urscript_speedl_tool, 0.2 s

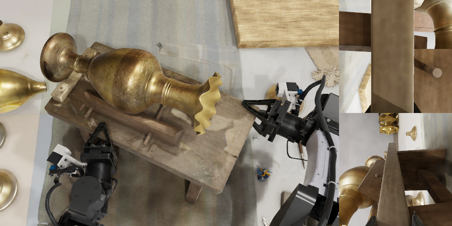R 203 726 387, -86 10 49, 8 100 -5, 31. L -135 740 328, 1 3 100, -5 -100 3, 31. Camera 970, 2 89 45, 100 -3 0

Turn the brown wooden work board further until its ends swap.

speedl(in_tool([-0.055, 0.007, -0.024, 0.02, 0.07, 0.08]), a=5) # right
rq_move(255) # right
speedl(in_tool([0.008, 0.007, 0.025, -0.01, -0.16, -0.01]), a=5) # left
rq_move(255) # left
